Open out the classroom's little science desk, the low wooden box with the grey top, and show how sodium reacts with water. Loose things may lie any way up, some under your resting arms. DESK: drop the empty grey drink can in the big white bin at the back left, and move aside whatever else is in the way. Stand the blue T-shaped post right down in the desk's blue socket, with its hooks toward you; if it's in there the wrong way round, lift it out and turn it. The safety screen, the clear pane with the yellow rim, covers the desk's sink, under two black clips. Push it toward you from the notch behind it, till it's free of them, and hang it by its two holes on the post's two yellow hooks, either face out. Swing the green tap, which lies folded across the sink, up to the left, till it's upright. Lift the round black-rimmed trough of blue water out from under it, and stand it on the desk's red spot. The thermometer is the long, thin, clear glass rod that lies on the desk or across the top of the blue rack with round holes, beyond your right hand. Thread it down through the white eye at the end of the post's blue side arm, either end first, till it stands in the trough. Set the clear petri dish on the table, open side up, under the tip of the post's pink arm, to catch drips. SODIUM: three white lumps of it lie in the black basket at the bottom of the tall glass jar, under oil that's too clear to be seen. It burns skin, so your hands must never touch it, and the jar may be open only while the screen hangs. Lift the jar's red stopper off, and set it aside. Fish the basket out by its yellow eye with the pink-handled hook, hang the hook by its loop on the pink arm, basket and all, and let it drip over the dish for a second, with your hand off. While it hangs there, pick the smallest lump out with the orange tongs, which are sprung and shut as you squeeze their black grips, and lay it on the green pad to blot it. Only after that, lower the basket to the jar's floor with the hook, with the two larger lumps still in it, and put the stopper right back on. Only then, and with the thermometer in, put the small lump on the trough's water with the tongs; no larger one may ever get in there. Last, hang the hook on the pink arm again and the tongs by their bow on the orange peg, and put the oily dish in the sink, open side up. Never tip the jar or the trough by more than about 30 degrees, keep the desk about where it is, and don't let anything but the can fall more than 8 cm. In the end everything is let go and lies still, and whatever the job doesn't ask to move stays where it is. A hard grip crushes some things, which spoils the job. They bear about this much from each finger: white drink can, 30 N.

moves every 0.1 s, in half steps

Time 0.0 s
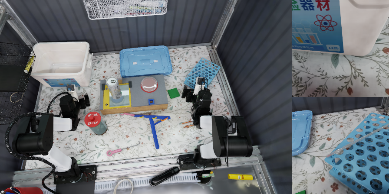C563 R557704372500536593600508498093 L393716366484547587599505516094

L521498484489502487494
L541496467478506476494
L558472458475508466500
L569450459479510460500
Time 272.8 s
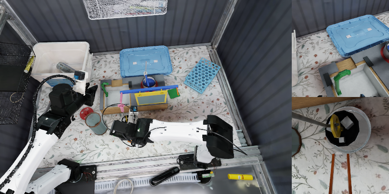C563 R472699307473589535596527504030 L434661349530542585594500467036

hold
hold
hold
hold
R500502498494502498500
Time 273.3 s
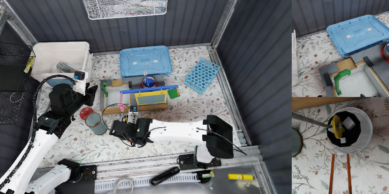C563 R472699307472589536596528504030 L434661349530542585594500467036

R500506498490506497500
R500508498488508497500
R506512496484508495500
R508512495483508493500
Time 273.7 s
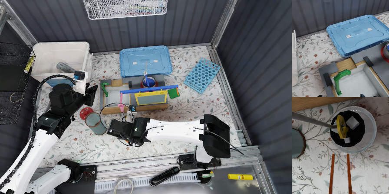C563 R470699307473590535596529501030 L434661349530542585594500467036

R506510495483508493500
R506510498484508495500
R506510500484508495500
R508510499486506495500
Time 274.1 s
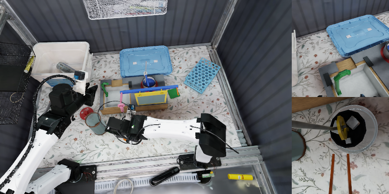C563 R468699308475591532596528496030 L434661349530542585594500467036

R510510495488502495500
R513510491490500495500
R513508491492500495500
R515508493492500495500
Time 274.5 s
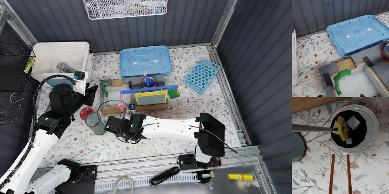C563 R468699308475592531596528494030 L434661349530542585594500467036

R515508493492500495500
R506518502494498498500
R499524512
R495524512
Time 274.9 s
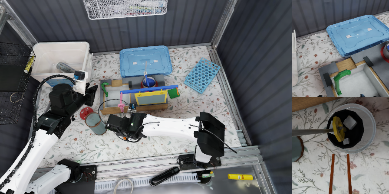C563 R469700309476593529596527493030 L434661349530542585594500467036

R495530512
R497530510
R499528510
R499526510
